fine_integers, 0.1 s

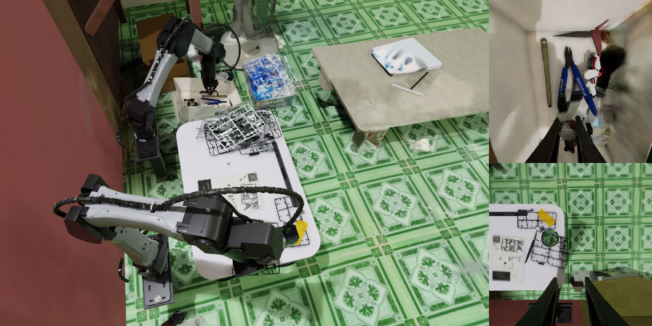R 280 -344 494, 40 0 -92, 0 -100 1, 39. L 283 576 116, -8 -3 -100, 6 -100 3, 22. Camera 199 -537 1223, 12 52 -85, 98 -22 0
28017,-34364,49378,30710,70,6417,3926,28317,57636,11592,31054,904,-1283,2196

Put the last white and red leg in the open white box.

28004,-34393,49381,30694,66,6407,3950,27835,58264,9552,31359,1063,-1592,1725
